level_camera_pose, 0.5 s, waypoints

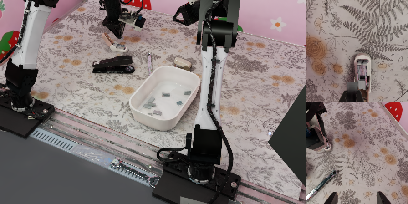R 88 621 1102, -60 57 56, 70 2 72, 48. L -141 727 1155, 9 99 11, -32 14 -94, 11. Camera 795, -1 69 73, 100 2 0
R522655526440557556570502572048 L465682539509599511468514406011

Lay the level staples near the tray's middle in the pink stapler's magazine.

R522655526440557557570502572047 L462684538504599511469512406009
